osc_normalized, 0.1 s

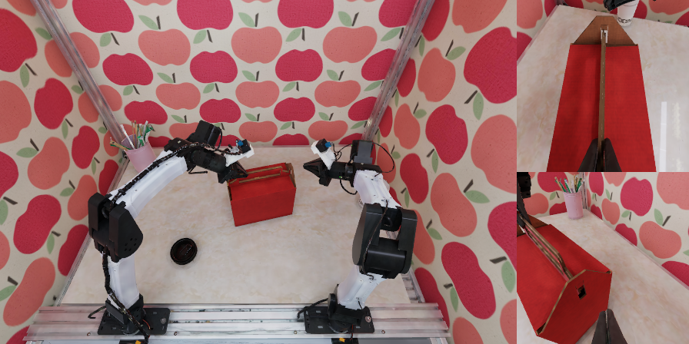R 429 -242 218, 49 79 -36, 85 -52 1, 0. L 390 -26 228, 15 -73 -67, -98 -22 1, 5. Camera -139 -82 861, 65 1 -76, -1 -100 -2

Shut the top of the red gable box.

[0.000, 0.000, 0.000, 0.000, 0.000, 0.000, 1.00, -0.001, 0.000, 0.006, -0.004, 0.003, 0.001, 1.00]
